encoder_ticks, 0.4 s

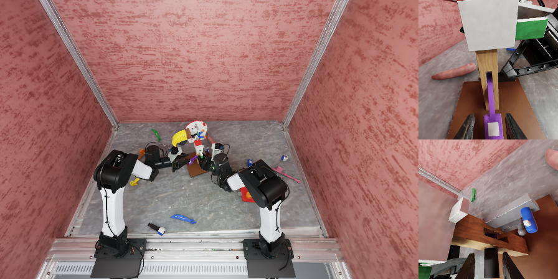R joints 32 112 44 49 -9 47, 404 -19 94, 71 63 -32, 26 -65 -71, 26. L joints -13 124 51 55 55 20, 412 59 78, 33 -92 -19, -94 -32 -9, 32. Camera -124 -60 889, 64 0 -77, 0 -100 0
2410,3323,2551,2608,1942,2588,26,1901,3460,2628,2675,2669,2275,32

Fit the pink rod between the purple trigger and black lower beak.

2365,3154,2413,2500,1948,2675,25,1953,3500,2559,2796,2716,2216,31
